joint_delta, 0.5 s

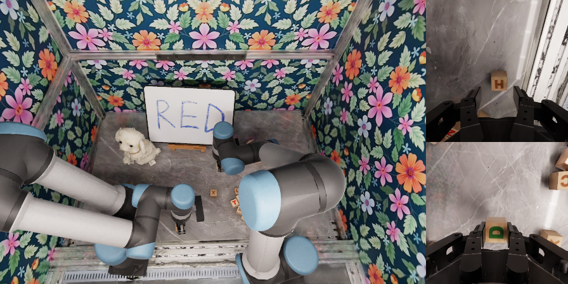R joints -162 -77 125 -138 -90 99, 394 -37 77, 0 0 -100, -99 -16 0, 28. L joints -271 -117 154 -120 -92 -13, 124 119 81, -3 14 -99, -98 -22 0, 46. Camera -152 -16 1115, 55 1 -84, 5 -100 2

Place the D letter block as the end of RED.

R519511493494500543472 L492489506505499492501
